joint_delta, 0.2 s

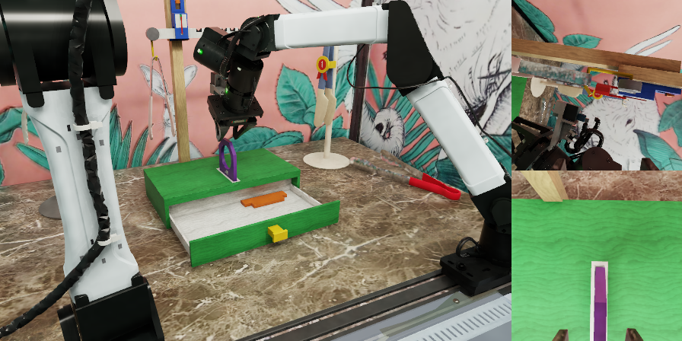R joints 44 128 124 -60 19 36, 422 30 169, 51 5 -86, 7 -100 -2, 35. L joints 10 91 85 -19 62 -73, 437 231 361, 58 -80 -19, 19 -9 98, 48. Camera -320 291 410, 84 -37 -38, -40 -91 0

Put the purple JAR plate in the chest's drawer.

R494510483521496494499 L500500500500500500499
